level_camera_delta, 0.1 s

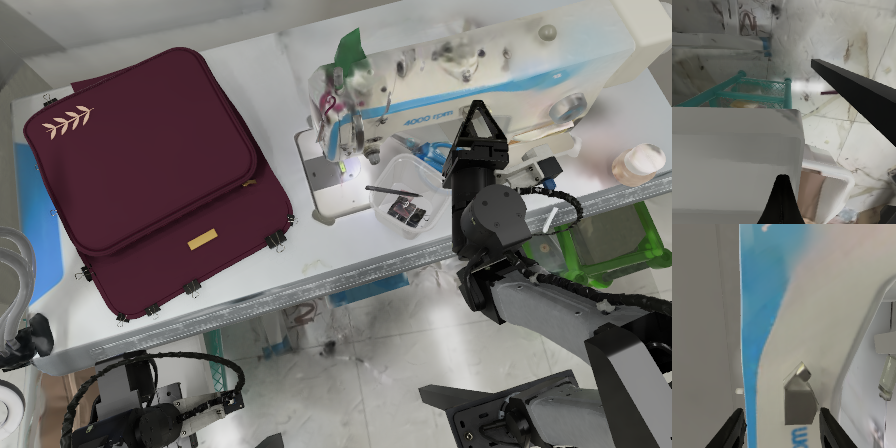R 184 564 337, 7 -1 100, 0 100 1, 52. L -258 791 -71, -1 100 3, 31 3 -95, 0. Camera 751, -1 95 31, 100 1 0

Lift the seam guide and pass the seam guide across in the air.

R499510509496499499501 L500500500500500500500
